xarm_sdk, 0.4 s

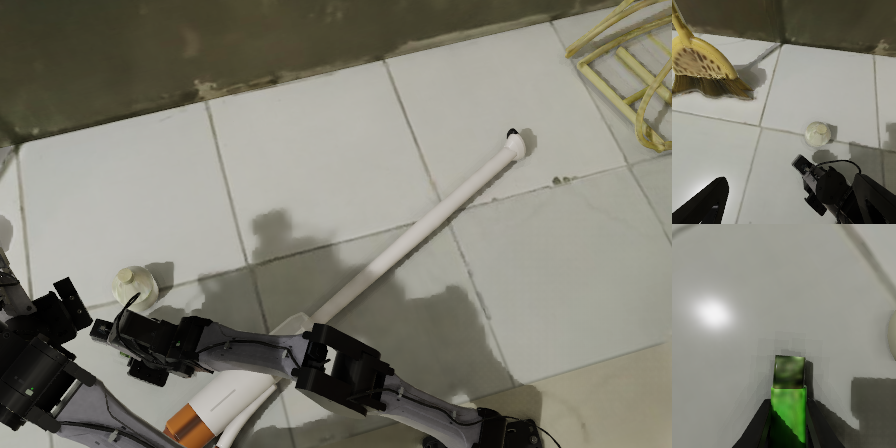R 257 344 14, 24 51 -83, 91 -42 1, 24. L 240 400 369, 70 23 -67, 32 -95 0, 92. Camera -104 52 1204, 43 -7 -90, -16 -99 0
right.set_servo_cartesian([257.0, 344.5, 14.4, 179.5, -34.1, 65.2])
right.set_gripper_position(220)
left.set_servo_cartesian([240.5, 399.8, 369.0, -180.0, -47.6, 18.3])
left.set_gripper_position(850)

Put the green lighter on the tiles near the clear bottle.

right.set_servo_cartesian([252.0, 350.4, -3.5, 179.9, -33.4, 65.9])
right.set_gripper_position(164)
left.set_servo_cartesian([240.6, 399.9, 368.8, -179.9, -47.6, 18.3])
